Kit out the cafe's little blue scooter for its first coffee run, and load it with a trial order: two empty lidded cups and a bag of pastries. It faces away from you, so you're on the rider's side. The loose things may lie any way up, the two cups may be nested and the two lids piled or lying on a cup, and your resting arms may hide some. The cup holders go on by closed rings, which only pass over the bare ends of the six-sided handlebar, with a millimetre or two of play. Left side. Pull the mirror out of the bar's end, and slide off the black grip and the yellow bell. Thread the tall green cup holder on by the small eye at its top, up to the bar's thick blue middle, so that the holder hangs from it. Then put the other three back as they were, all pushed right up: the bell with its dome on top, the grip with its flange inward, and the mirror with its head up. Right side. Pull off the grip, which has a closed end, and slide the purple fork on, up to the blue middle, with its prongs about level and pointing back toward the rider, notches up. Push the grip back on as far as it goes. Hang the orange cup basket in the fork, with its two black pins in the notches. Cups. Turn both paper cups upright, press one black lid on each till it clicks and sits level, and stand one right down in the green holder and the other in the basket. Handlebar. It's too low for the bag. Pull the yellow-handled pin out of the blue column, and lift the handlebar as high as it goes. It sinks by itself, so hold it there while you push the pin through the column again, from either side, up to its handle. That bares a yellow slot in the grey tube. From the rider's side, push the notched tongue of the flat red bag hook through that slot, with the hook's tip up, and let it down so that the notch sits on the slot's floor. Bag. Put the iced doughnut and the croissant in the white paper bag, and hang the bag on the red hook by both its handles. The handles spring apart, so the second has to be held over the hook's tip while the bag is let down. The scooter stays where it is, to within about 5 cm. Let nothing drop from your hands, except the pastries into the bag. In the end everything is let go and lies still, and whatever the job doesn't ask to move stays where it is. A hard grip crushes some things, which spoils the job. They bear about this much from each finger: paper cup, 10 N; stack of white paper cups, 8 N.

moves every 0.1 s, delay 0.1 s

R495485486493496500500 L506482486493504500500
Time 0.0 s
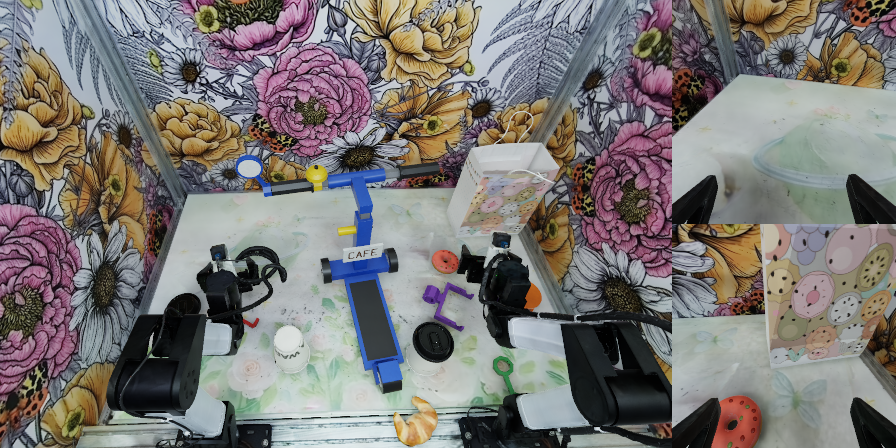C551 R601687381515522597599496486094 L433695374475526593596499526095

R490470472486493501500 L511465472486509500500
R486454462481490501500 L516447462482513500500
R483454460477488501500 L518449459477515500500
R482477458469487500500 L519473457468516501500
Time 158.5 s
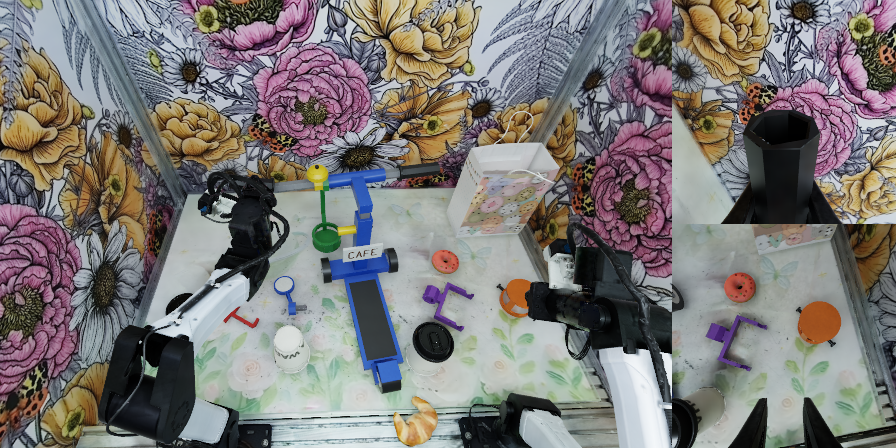C551 R606663332509580559599500485026 L456643395481500598533406507032

L500516500497500498490
L500516500497500498490
L501516500497501499490
L501515500496500500490
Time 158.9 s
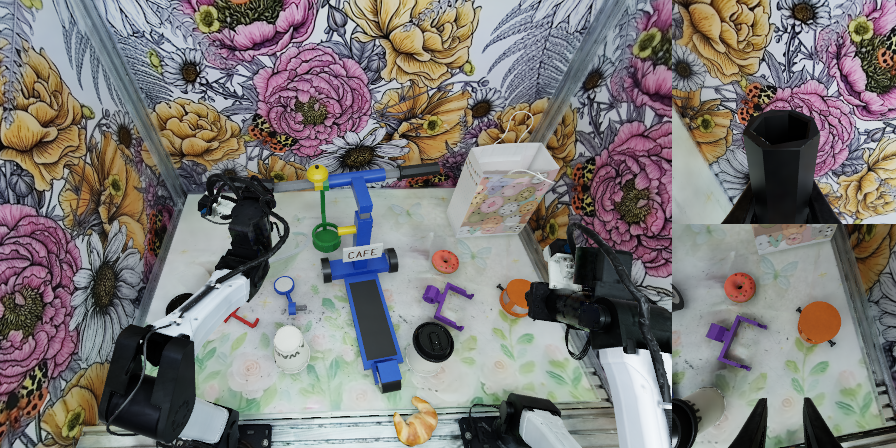C551 R606663332509580559599500485026 L456644394481500598531405506032

L501512500496500501490
L500509500497500501490
L500509500497500502490
L501508500497500502490
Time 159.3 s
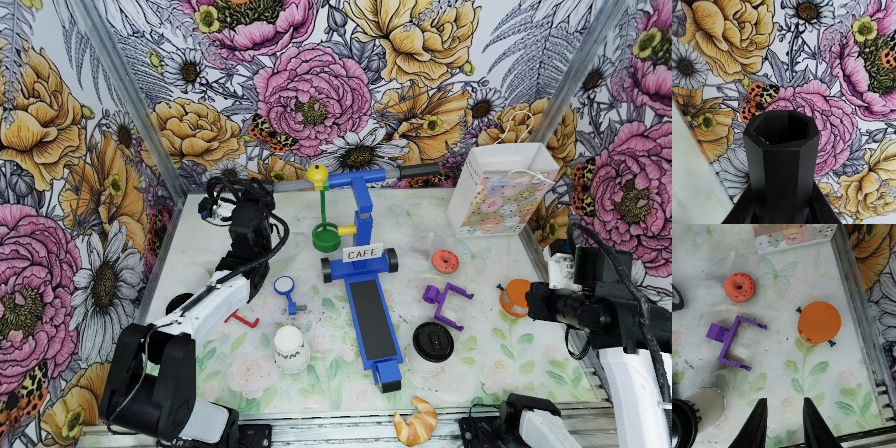C551 R606663332509580559599500485026 L456644395481500598530405506032

L500508500497500502490
L500508500497500502490
L500508500497500502490
L500508500497500502490
L501510501497500496490
L501512501498500490490
L505514501499501486490
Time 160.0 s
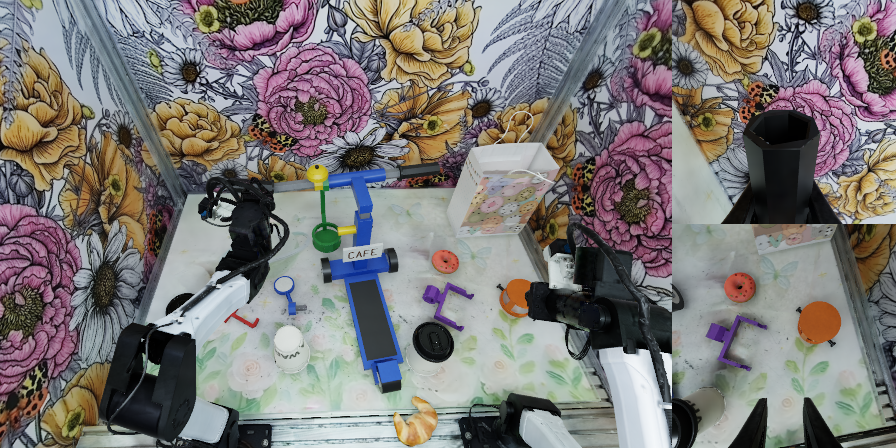C551 R606663332509580559599500485026 L456645395481500598527404506032

L509514501500503483490
L514512502500504483490
L518511502500506483490
L518509502500506487490
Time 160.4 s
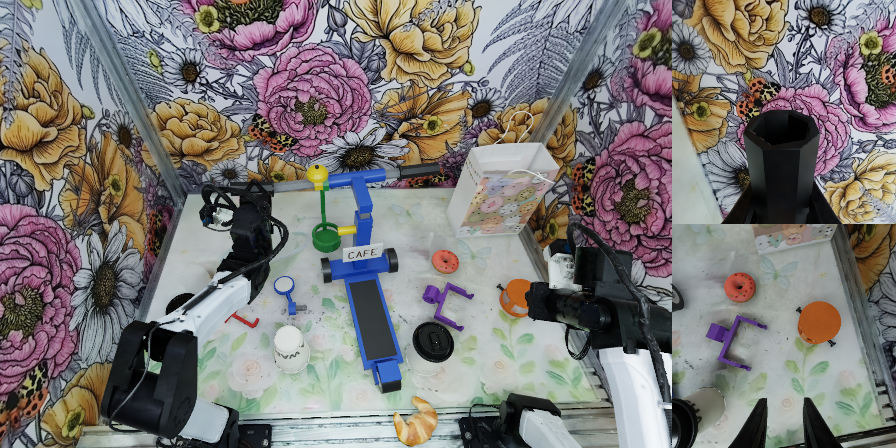C551 R606663332509580559599500485026 L456647395481501598512401503032

L521506502500506489490
L524504502500507491490
L527503503501507492490
L527502503501508493490
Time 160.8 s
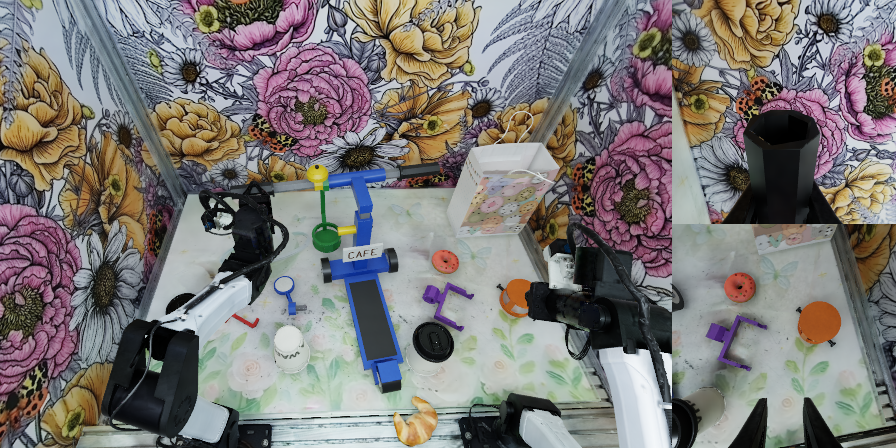C551 R606663332509580559599500485026 L456647394479501598504400502032

L530501504501509495490
L533500504501510496490
L535499505501511497490
L535499505501512498490
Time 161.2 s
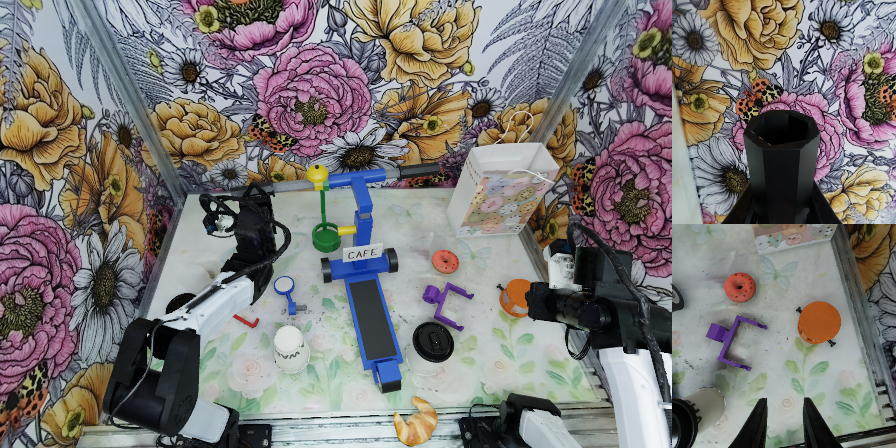C551 R606663332509580559599500485026 L456648394476501597500400501032

L535498505501512499490
L535498505500513499490
L535498505500513499490
L535498505500513499490
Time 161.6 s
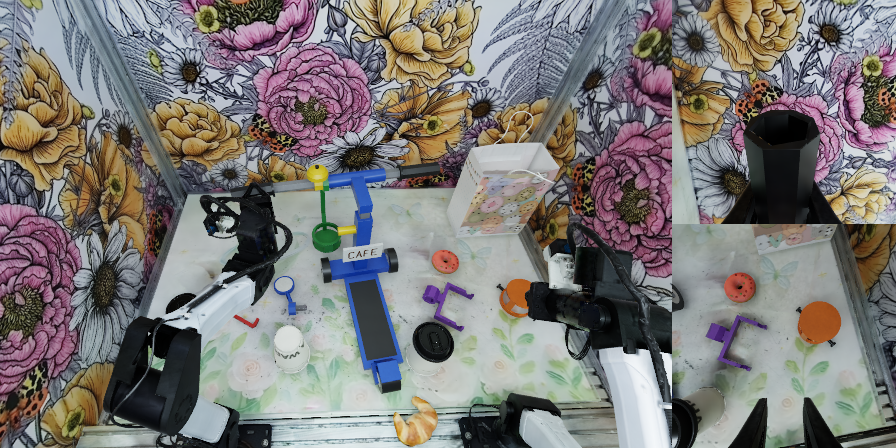C551 R606663332509580559599500485026 L456648394476501597500400501032

L535498505500513499490
L535498505500513499490
L535498506500513500490
L526497504500512501490
L516497503500510503490
L507497502499509505490
L501496501499508506490
L500497500499507505490
L495495499498504508490
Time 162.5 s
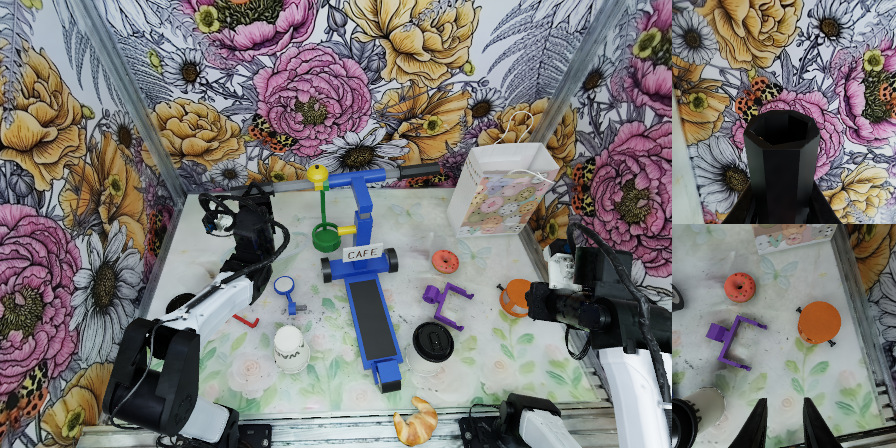C551 R606663332509580559599500485026 L456648395480501598502400501032

L491494497498501510490
L491494496498500511490
L492491496497500515490
L492488496497499519490
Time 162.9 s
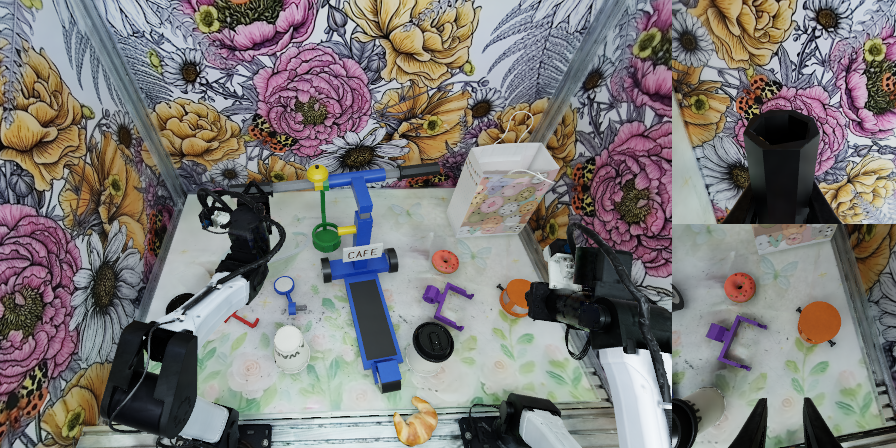C551 R606663332509580559599500485026 L455647395482501598511401503032

L493485496496499523490
L494478497498499524490
L495470497503500517490
L496463497507500509490
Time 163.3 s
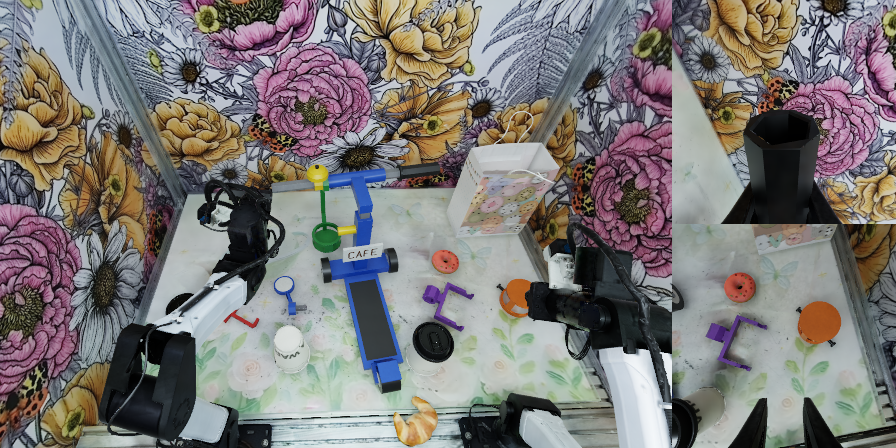C551 R606663332509580559599500485026 L454653394483511598534407516032

L494458497510499503490
L493455497512497499490
L492452497514497498490
L491450497515497497490
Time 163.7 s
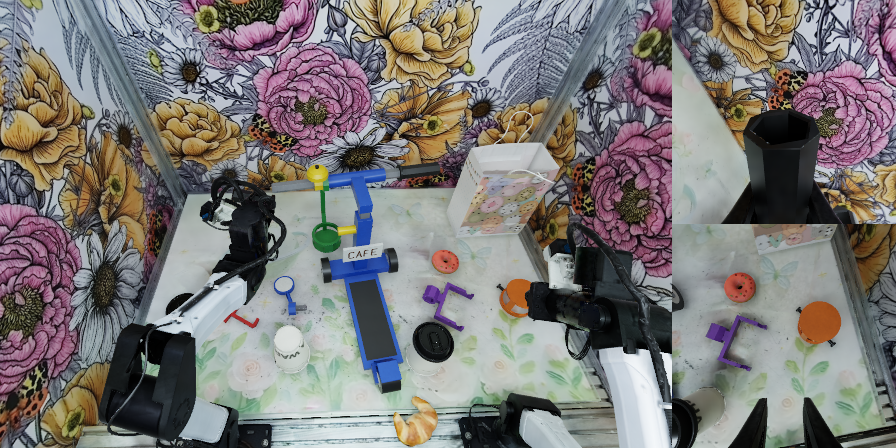C551 R606663332509580559599500485026 L455654394484513598539410519032

L492454498514497497490
L493464499511497497490
L496468499511498496490
L498478498508499497490
